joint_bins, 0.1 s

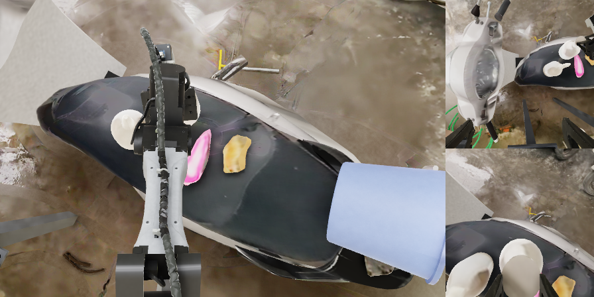R joints 26 122 81 -14 3 -8, 473 -8 1036, 53 21 -82, 52 -85 12, 37. L joints 12 77 99 -84 6 12, 275 271 1321, 48 -1 -87, -3 -100 -1, 93. Camera 280 -104 1853, 16 -6 -99, 44 -89 13

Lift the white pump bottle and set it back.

128 128 127 129 128 128 0 128 128 128 128 128 128 255
